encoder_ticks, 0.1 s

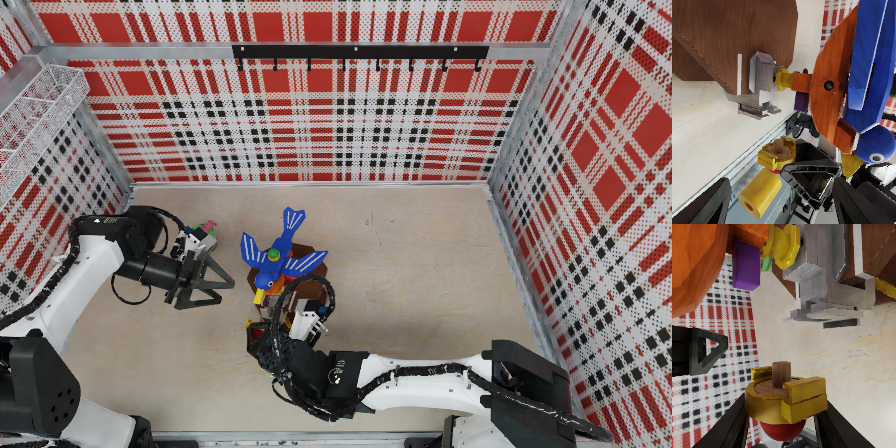R joints 75 83 48 4 26 92, 183 77 171, 63 62 -47, -17 -48 -86, 45. L joints -3 88 75 -78 58 -1, 250 149 222, -5 -85 -53, 0 -53 85, 68. Camera -124 -61 876, 64 -1 -77, -1 -100 1
2898,2995,2597,2090,2347,3100,45,2011,3045,2900,1157,2703,2041,68

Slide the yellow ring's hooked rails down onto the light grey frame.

2895,2993,2592,2114,2369,3091,0,2011,3052,2900,1135,2698,2051,68
